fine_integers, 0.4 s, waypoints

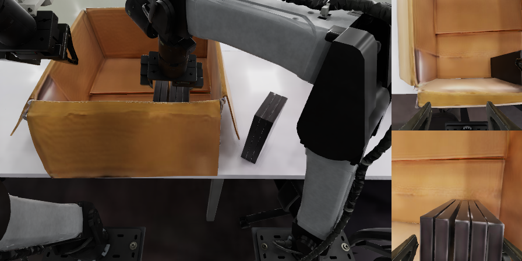R 327 69 191, 38 14 -91, 7 -99 -12, 93. L 263 273 307, 45 0 -89, 0 -100 0, 68. Camera -91 9 555, 61 0 -79, 0 -100 0
32666,6930,19064,-29488,-659,-5877,9272,26263,27253,30732,30547,50,7328,6811

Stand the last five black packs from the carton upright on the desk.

32614,6898,18358,-30010,-543,-5871,9320,26261,27253,30731,30547,50,7327,6850
